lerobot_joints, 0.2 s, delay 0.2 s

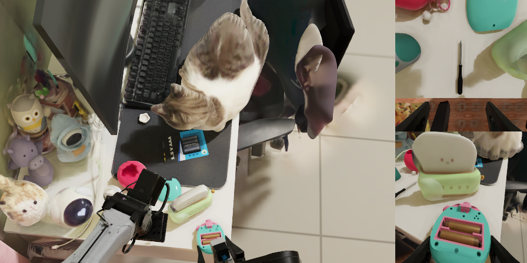R joints 91 108 6 44 68 55, 154 -42 14, 92 22 -31, 23 -97 -2, 69. L joints -30 78 43 -48 -2 -18, 203 120 56, 13 -3 -99, -21 -98 1, 71. Camera -115 27 1219, 43 -5 -90, -11 -99 0
{"right_j1.pos": 91.2, "right_j2.pos": 107.6, "right_j3.pos": 6.5, "right_j4.pos": 44.4, "right_j5.pos": 68.2, "right_j6.pos": 55.2, "right_grip.pos": 73, "left_j1.pos": -29.8, "left_j2.pos": 77.9, "left_j3.pos": 43.3, "left_j4.pos": -48.3, "left_j5.pos": -1.9, "left_j6.pos": -18.1, "left_grip.pos": 75}

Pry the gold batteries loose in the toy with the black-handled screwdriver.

{"right_j1.pos": 91.9, "right_j2.pos": 110.2, "right_j3.pos": 6.3, "right_j4.pos": 47.8, "right_j5.pos": 68.5, "right_j6.pos": 53.1, "right_grip.pos": 66, "left_j1.pos": -30.5, "left_j2.pos": 75.8, "left_j3.pos": 41.1, "left_j4.pos": -44.8, "left_j5.pos": -3.3, "left_j6.pos": -17.9, "left_grip.pos": 75}
